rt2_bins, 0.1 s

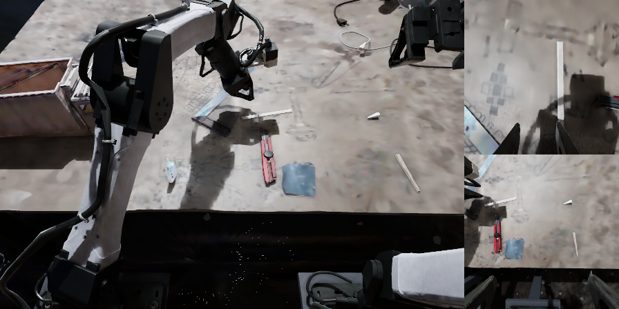R 276 -273 310, 46 1 -89, -1 -100 -2, 92. L 489 -31 64, 9 -50 -86, -98 -20 1, 35. Camera -73 12 557, 59 0 -81, 0 -100 0

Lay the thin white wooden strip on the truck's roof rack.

0 128 128 128 128 128 128 0 124 120 126 129 129 126 159
